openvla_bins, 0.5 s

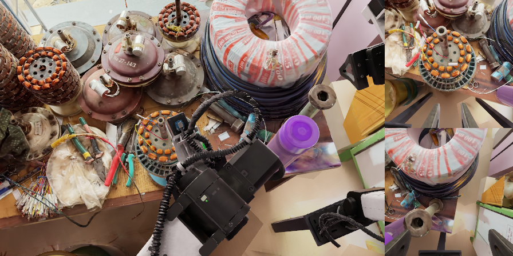R 344 -129 638, -15 -10 98, 93 -34 11, 94. L -9 66 603, -26 -22 94, 90 -40 16, 26. Camera 870, 0 -33 -94

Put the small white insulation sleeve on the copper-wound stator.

128 128 128 128 128 128 255 128 128 129 128 127 128 70
